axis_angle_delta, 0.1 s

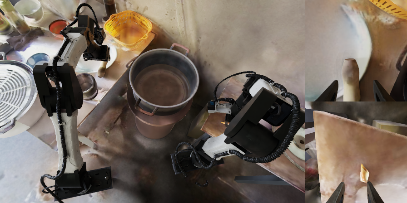R 120 -400 45, -17 2 -98, 84 -52 -16, 34. L 548 103 55, 32 -23 -92, -34 -93 11, 55. Camera -28 4 727, 40 -13 -91, -20 -98 5

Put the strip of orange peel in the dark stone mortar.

right position: 0.5 -1.1 -1.7; rotation: -0.81 -0.59 -0.02 2.4; gripper: 3.4
left position: 0.8 0.5 -0.9; rotation: 0.25 -0.51 0.83 3.8; gripper: 5.4
